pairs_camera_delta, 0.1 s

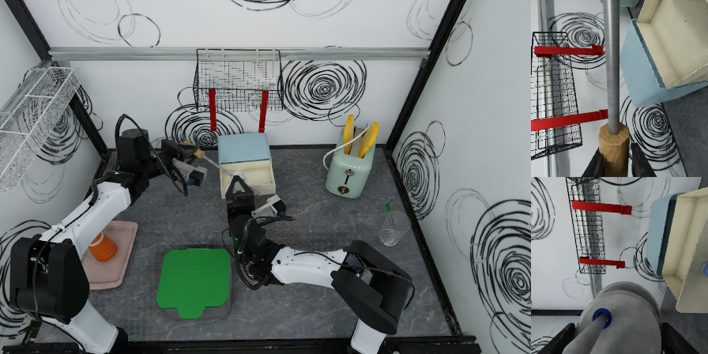R -74 33 808, -17 -77 61, -2 63 78, 73. L -204 -72 866, 61 -33 72, -24 79 57, 22. Camera 895, 1 -63 -77

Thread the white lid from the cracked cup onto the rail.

R: position x=+0 y=-1 z=+1 rotation rx=+0.0 ry=-0.3 rz=-0.3 grip=-13 | L: position x=+0 y=+0 z=+0 grip=-22
